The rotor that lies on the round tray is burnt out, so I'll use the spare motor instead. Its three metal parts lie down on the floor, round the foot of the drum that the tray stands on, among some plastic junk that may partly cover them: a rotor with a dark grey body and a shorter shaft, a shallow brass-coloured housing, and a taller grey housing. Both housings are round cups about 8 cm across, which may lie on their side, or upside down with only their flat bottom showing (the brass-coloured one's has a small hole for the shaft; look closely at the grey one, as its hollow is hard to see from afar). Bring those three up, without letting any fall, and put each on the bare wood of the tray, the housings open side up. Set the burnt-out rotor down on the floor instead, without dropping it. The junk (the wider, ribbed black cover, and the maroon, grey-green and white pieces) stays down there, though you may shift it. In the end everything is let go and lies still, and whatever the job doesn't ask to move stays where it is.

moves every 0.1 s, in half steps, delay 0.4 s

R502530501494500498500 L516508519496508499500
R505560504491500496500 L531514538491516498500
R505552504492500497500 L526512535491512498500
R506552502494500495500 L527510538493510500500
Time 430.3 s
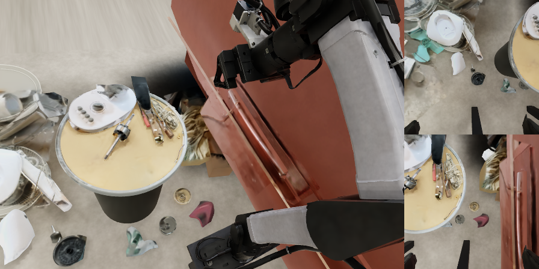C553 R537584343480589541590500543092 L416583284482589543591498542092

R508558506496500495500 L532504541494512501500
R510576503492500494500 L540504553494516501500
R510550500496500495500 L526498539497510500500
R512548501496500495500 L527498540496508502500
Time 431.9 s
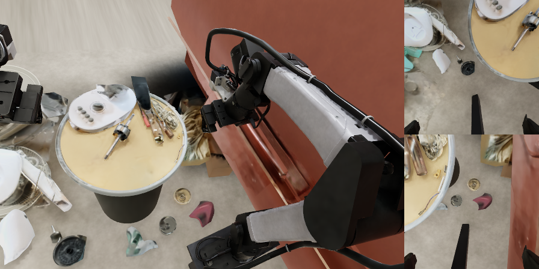C553 R540626344489597522591502542092 L439597310497596526600501508092

R513568502495500494500 L536504545500510503492
R517584498492500494500 L546510555498514503495
R516564492492500494500 L537510540498510503500
R515562494492498494493 L534512541498510503493
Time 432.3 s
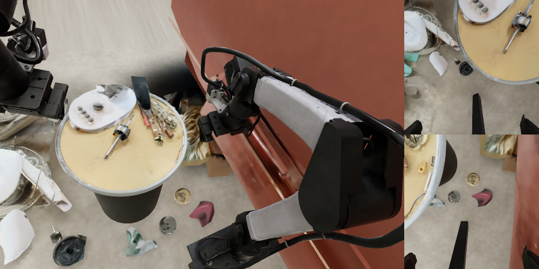C553 R541637343491598517591501541092 L445600316499597523600501501088

R514568501494498495493 L538512543500512503492
R517586498490498493500 L548516553500516503495
R516564492492498494500 L538514539500512503500
R516562495494500495495 L538516539500512503492
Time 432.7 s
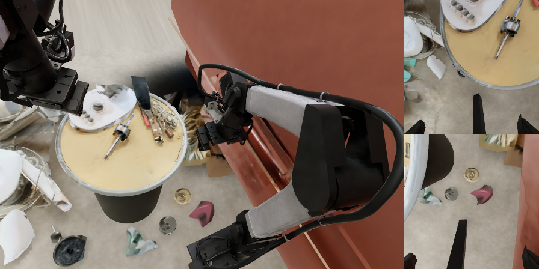C553 R543650343493599513591501541090 L452604324500598519600502493081

R519568502496500495495 L539518542502514504492
R521586498492500494500 L548524549502516504495
R517564490491498496500 L538520536499514504500
R517562498494498495495 L535524536500514503493
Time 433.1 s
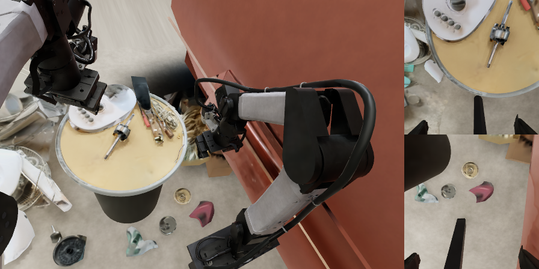C553 R544661343495599509591501541084 L458609330500599517599502486075

R516566509496498495495 L536526539502514504493
R520582507494500495500 L542536541502514504495
R516560502494500495500 L535528534500512503500
R512558511495500496495 L529534532503510502495
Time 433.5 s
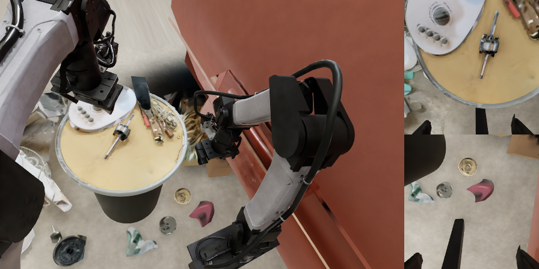C553 R546673344497600506592500540079 L465614336501599515598503479070

R508564523500498497495 L525538534506510502500
R507578530500500497500 L528550533503510502500
R506554525 L522550517495510504500
R504554528502500497494 L514562511495506504500
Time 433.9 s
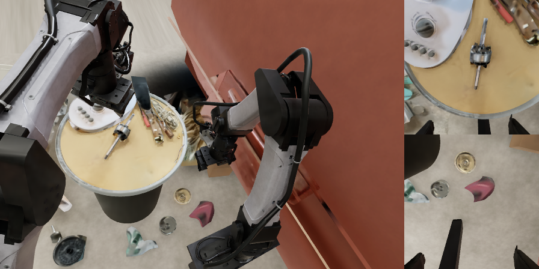C553 R548685343499600501592500539075 L470621340500599513596503473065

R502562534505500496494 L509564512
R501578536 L505566506
R502558521 L504540501
R499558522501500496495 L506512499
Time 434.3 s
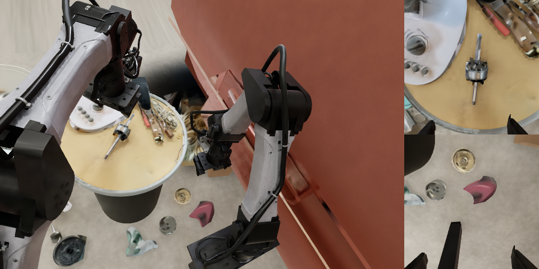C553 R549696344500600498592501539070 L473627345501599515595504469063

R497564530504500495495 L505496504
R496580535 L505494504
R497558520 L506494502
R496560519502502497495 L506492502
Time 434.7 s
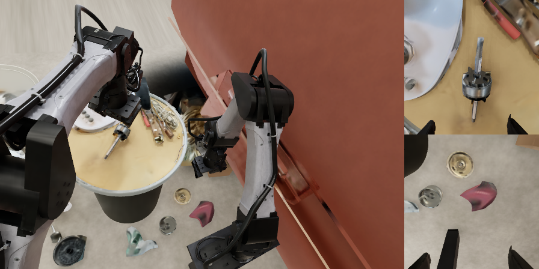C553 R549708346501600498592500539065 L474638346500599513595504469063

R492566527504502498495 L504492501
R490582530507502498500 L503492502
R491560516 L500492503
R490560513 L500492503
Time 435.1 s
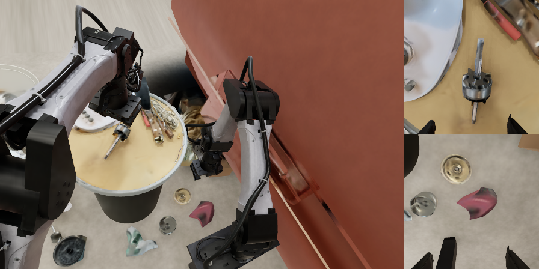C553 R549719349503600498592498538060 L474638346500599513595504468063

R490568523 L500492503
R490584527505500496500 L502492501
R492562514 L502492501
R492562511 L500492503
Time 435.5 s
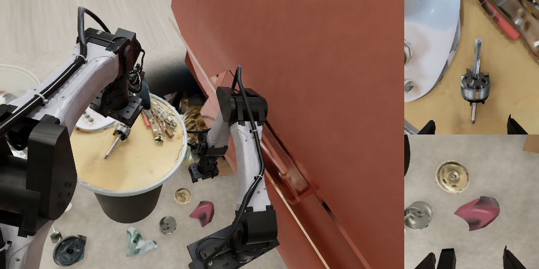C553 R549730351503600498593497537057 L474638346500599513595505468063

R493568520507500498500 L502492501
R492576521507500498500 L500492500
R494564508 L499492502
R494552508 L500492500
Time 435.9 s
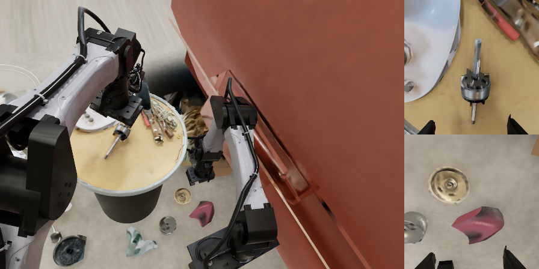C553 R548742352504600498593497537057 L474638346500599513595505468063

R493544512 L500494500
R493538512 L500494500
R495534506 L500494500
R496530505
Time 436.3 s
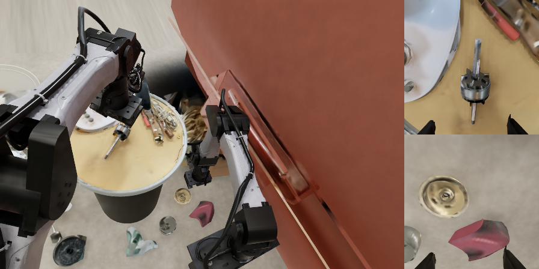C553 R548753353505600499593496536057 L474638346500599513595505468063

R496526505
R496522505
R496522502
R496522502
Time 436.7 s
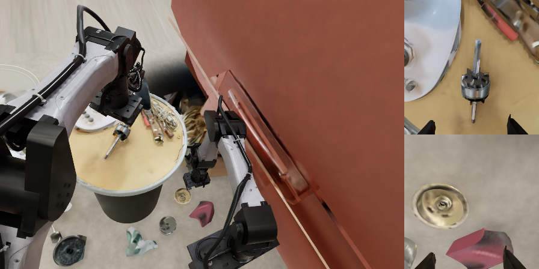C553 R548759355505600500593495536057 L474637346500599514595505468063

R497520500
R497514500
R496508502
R496506502
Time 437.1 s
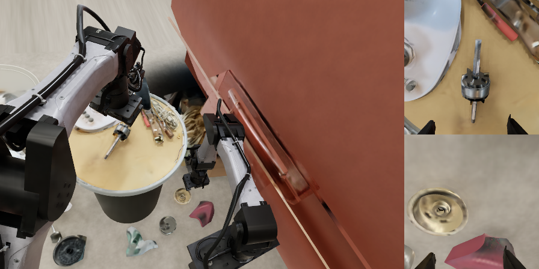C553 R548762355505600501593495536057 L474637346500599514595505468063

R496506502
R496506499
R497504498
hold
